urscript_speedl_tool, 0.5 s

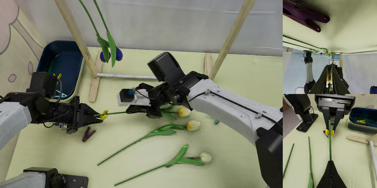R -72 620 191, -79 59 -19, -21 3 98, 3. L -174 630 170, 79 62 2, -6 5 100, 14. Camera 715, -6 93 37, 100 6 0

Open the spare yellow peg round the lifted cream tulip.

speedl(in_tool([-0.002, 0.000, 0.001, 0.00, 0.00, 0.00]), a=5) # right
rq_move(255) # right
speedl(in_tool([0.000, 0.000, 0.000, 0.00, 0.00, 0.00]), a=5) # left
rq_move(232) # left
